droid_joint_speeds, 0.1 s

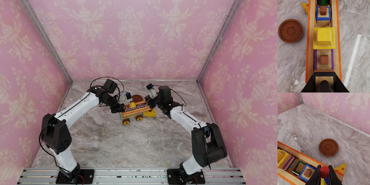R joints 19 90 60 -1 -19 -12, 418 -104 181, 65 57 -50, 66 -75 0, 14. L joints -28 104 92 -54 20 39, 351 55 158, 16 -47 -87, -95 -32 0, 31. Camera -114 -57 872, 64 1 -77, 0 -100 -1

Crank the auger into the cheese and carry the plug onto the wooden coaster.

[0.00, -0.01, -0.02, 0.02, -0.01, 0.00, 1.00, 0.00, 0.00, 0.00, 0.00, 0.00, 0.00, 0.73]
